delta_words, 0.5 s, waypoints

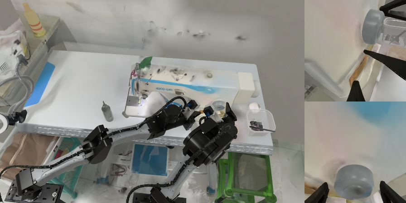R 300 860 552, 11 5 99, 74 -67 -4, 79. L 216 914 556, 88 22 43, 44 0 -90, 0. Camera 931, 0 83 56, 100 0 0

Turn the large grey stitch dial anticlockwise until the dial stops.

R left 1 up 4 near 5 ccw 1 tipright 9 open 1 L left 1 down 6 tipleft 1
